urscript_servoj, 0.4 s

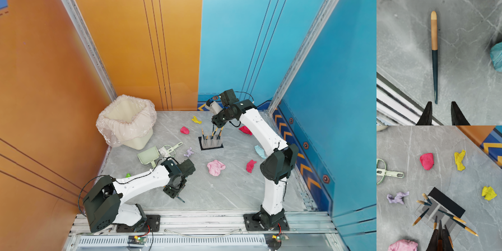R joints 23 115 120 -63 -9 -20, 445 -80 230, 42 36 -83, 70 -71 6, 6. L joints -54 79 50 -60 0 -108, 129 125 60, 1 -2 -100, 81 -59 1, 23. Camera -121 64 867, 65 0 -76, -1 -100 -1
servoj([0.4069, 1.9999, 2.0972, -1.0994, -0.1580, -0.3408]) # right
rq_move(239) # right
servoj([-0.9414, 1.3866, 0.8776, -1.0392, 0.0084, -1.8805]) # left
rq_move(190) # left

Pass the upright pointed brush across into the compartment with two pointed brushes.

servoj([0.4038, 2.0017, 2.0952, -1.1007, -0.1638, -0.3419]) # right
rq_move(255) # right
servoj([-0.9382, 1.3969, 0.8800, -1.0633, 0.0068, -1.8773]) # left
rq_move(189) # left
